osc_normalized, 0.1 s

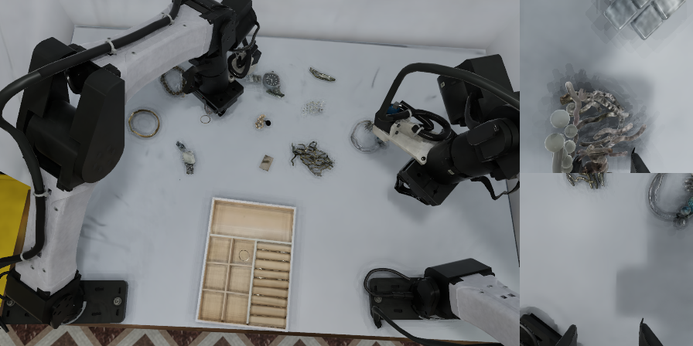R 181 -255 135, 11 12 -99, 71 -71 -1, 40. L 373 69 17, -3 2 -100, -70 -72 0, 30. Camera -1 2 702, 32 -3 -95, -1 -100 3

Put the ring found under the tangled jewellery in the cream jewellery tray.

[0.000, 0.000, 0.000, 0.000, 0.000, 0.000, 0.12, -0.021, 0.018, 0.014, 0.000, -0.001, -0.063, 0.16]
